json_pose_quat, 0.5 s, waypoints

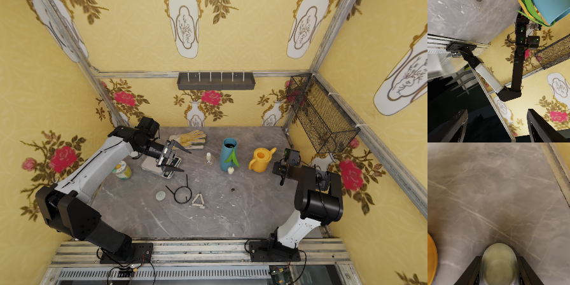R 386 -439 20, 53 -18 -82, -33 -95 0, 38. L 267 55 300, -18 -91 -38, 79 -37 49, 67. Camera -60 -59 800, 64 0 -77, -1 -100 -1
{"right": {"position": [0.386, -0.439, 0.020], "rotation": [0.049, 0.942, -0.158, 0.292], "gripper": 0.038}, "left": {"position": [0.267, 0.055, 0.300], "rotation": [0.457, 0.765, 0.327, -0.315], "gripper": 0.067}}

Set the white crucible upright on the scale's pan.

{"right": {"position": [0.380, -0.436, 0.027], "rotation": [0.043, 0.947, -0.160, 0.274], "gripper": 0.000}, "left": {"position": [0.282, 0.042, 0.294], "rotation": [0.468, 0.769, 0.316, -0.299]}}
